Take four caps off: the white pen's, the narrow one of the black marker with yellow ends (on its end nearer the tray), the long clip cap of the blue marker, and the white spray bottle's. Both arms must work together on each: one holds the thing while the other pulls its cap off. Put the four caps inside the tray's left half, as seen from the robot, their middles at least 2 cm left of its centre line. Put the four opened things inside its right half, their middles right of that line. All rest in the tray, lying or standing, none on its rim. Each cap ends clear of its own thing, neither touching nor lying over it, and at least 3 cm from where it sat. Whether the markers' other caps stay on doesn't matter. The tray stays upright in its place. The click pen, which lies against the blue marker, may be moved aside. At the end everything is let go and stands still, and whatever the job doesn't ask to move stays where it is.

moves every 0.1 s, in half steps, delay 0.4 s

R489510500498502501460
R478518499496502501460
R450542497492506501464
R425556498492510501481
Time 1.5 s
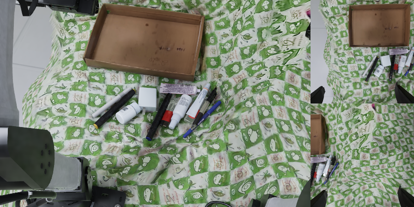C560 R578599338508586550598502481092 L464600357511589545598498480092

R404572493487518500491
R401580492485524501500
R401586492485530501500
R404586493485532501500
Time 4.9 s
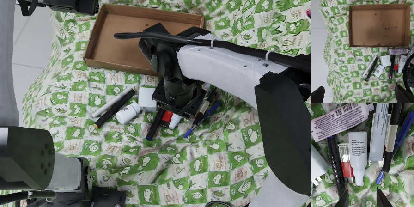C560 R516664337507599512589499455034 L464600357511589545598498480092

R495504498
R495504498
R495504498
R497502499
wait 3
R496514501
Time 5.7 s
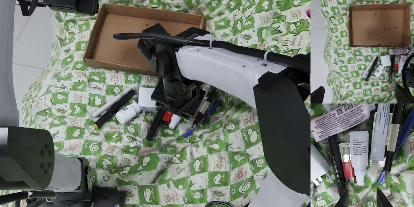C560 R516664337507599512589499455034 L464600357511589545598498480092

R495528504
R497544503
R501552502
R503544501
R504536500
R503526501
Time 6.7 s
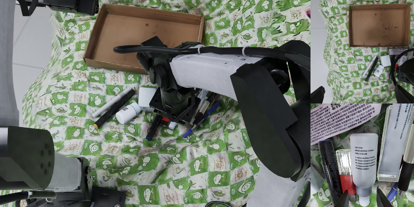C560 R514675338507599513589500455034 L464600357511589545598498480092

R506504500
R506504500
R506504500
R506504500
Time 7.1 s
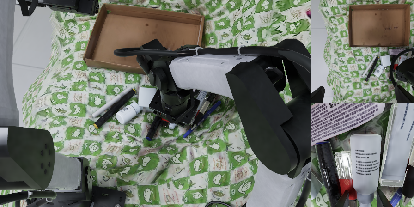C560 R514676338507599513589500455034 L464600357511589545598498480092

R506504500
R506504500
R504504499
R504502499
R504502499
R504502499
R503502497
R502502499
R502502499
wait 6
R502502499499500498494
R502502499499500498494
R502502499499500498488
R504502499499500498488
R503502497499500498488
R501502497500500500488
R501502497500500500494
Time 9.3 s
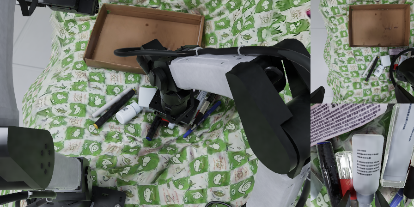C560 R514676338506599513590500456028 L464600357511589545598498480092

R501502497499500498494
R501502497499500498494
R501502497500500500504
R495492504
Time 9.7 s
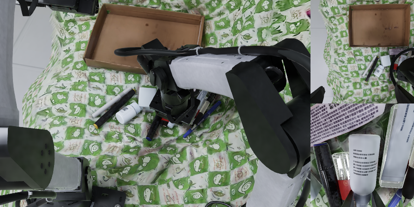C560 R514676338507599513590500455022 L464600357511589545598498480092

R487482511
R483444517
R482408520
R474376533507504508500 L505512507495500493494
R469356542511506513500 L507522514491502488494
R456370578505532530500 L519554534480504469488
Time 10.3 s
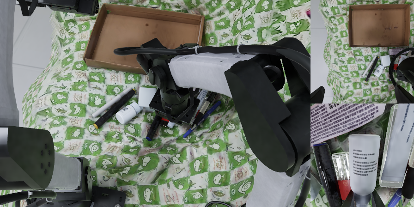C560 R514676338507599512590499456022 L464600357511589545598498480092

R446390612495558544500 L528582552472504453488
R438424638485582557500 L542606568465504434488
R432452634477590564500 L552614572463504422488
R424454629482596573500 L559610574467502412488
